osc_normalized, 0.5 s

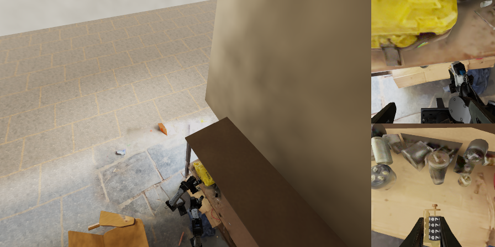R 226 167 78, 68 25 -69, 37 -93 2, 21. L 190 263 367, 49 -1 -87, -1 -100 0, 92. Camera -125 -211 2218, 24 55 -80, 92 -40 0

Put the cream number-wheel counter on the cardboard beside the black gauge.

[0.144, 0.278, -0.272, -0.020, 0.052, 0.063, 0.78, 0.000, 0.000, 0.000, 0.000, 0.000, 0.000, -1.00]
